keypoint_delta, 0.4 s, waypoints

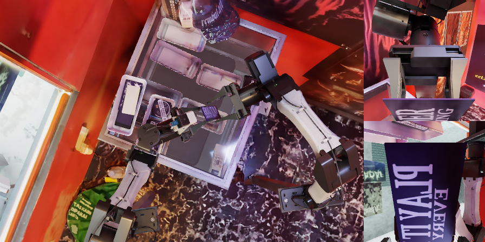R 96 1135 135, -86 35 -37, 39 -1 -92, 57. L 66 1110 122, 92 2 39, 39 -2 -92, 37. Camera 1333, 0 100 9, 100 0 0

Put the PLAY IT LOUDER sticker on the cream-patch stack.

R505493501500504505507514498 L494493498495514510496518500
